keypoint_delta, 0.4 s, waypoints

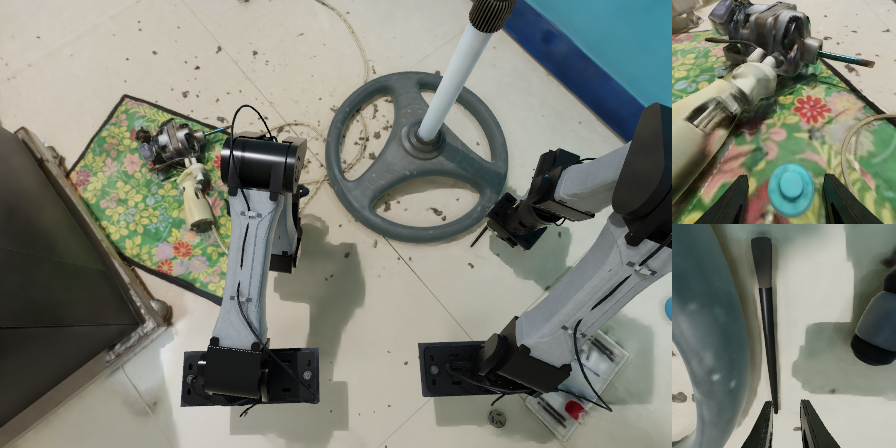R 354 814 210, -4 100 4, 73 6 -68, 20. L -199 838 297, -66 42 62, 69 0 73, 56. Camera 859, 2 96 26, 100 -2 0

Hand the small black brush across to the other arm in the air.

R501506502491498504485501511 L500500500503500503497500497
